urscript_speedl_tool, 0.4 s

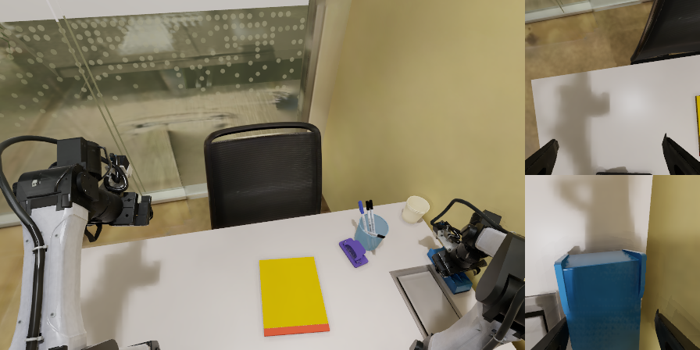R 578 789 387, 23 95 20, 95 -26 17, 73. L -306 509 373, -1 88 47, 100 0 2, 92. Camera 817, 0 71 70, 100 0 0

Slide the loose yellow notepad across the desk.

speedl(in_tool([0.012, 0.019, -0.075, -0.17, 0.15, 0.03]), a=5) # right
rq_move(48) # right
speedl(in_tool([0.000, 0.000, 0.000, 0.00, 0.00, 0.00]), a=5) # left
rq_move(0) # left
